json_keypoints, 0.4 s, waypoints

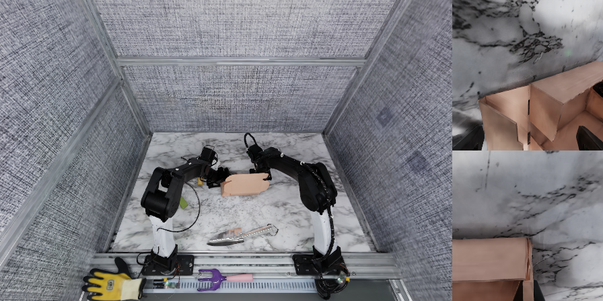R 369 -92 22, 7 3 -100, 7 -100 -2, 5. L 364 77 37, 12 -59 -80, 8 -79 60, 80. Camera -124 72 881, 64 0 -77, 0 -100 0
{"right": {"points": [360.6, -95.7, 141.6, 368.3, -79.8, 22.2, 370.0, -105.2, 21.7]}, "left": {"points": [349.7, 148.1, 132.3, 367.8, 37.1, 66.9, 360.2, 116.8, 6.5]}}

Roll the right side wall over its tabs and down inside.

{"right": {"points": [358.5, -99.5, 142.4, 366.4, -82.2, 23.4, 367.9, -104.9, 22.4]}, "left": {"points": [349.7, 141.1, 129.6, 367.8, 30.3, 64.0, 359.7, 109.8, 3.7]}}
